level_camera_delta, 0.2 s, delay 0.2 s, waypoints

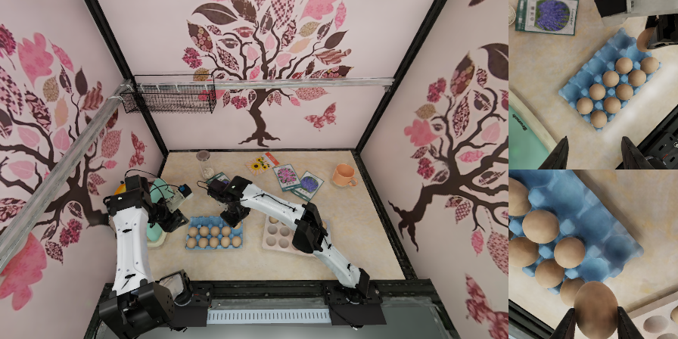R -82 772 371, -8 100 4, 69 3 72, 37. L -267 668 338, 33 88 34, 72 0 -70, 49. Camera 888, -1 77 64, 100 1 0

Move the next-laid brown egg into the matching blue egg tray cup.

R497504499500500500496 L500500500500500500499
